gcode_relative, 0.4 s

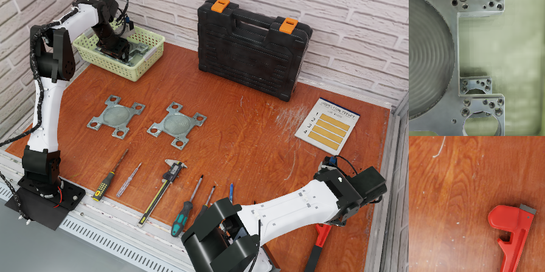R 197 -397 121, 41 8 -91, 18 -98 0, 55. L 521 392 65, 26 -7 -96, -11 -99 4, 44. Camera -236 -295 882, 55 25 -80, 42 -91 0

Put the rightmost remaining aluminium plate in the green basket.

T1 G91 G1 X0.0 Y0.0 Z0.0 A0.0 B0.0 C0.0 S55.8
T2 G91 G1 X-0.1 Y-0.4 Z-10.4 A0.2 B1.6 C0.0 S0.0
